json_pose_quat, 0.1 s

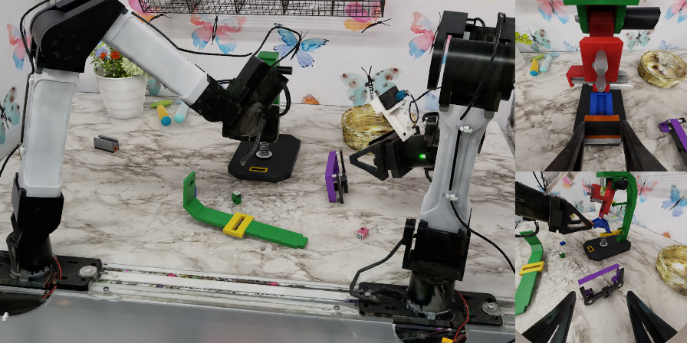R 296 -212 108, 48 81 -33, 86 -51 -1, 68. L 362 -4 125, 89 -4 -45, -5 -100 0, 43. Camera -722 -154 617, 87 12 -48, 14 -99 0
{"right": {"position": [0.296, -0.212, 0.108], "rotation": [0.292, -0.711, -0.401, -0.499], "gripper": 0.068}, "left": {"position": [0.362, -0.004, 0.125], "rotation": [0.013, 0.850, -0.021, 0.526], "gripper": 0.043}}

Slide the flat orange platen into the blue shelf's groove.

{"right": {"rotation": [0.291, -0.711, -0.401, -0.499]}, "left": {"position": [0.365, -0.004, 0.126], "rotation": [0.010, 0.850, -0.021, 0.527], "gripper": 0.032}}
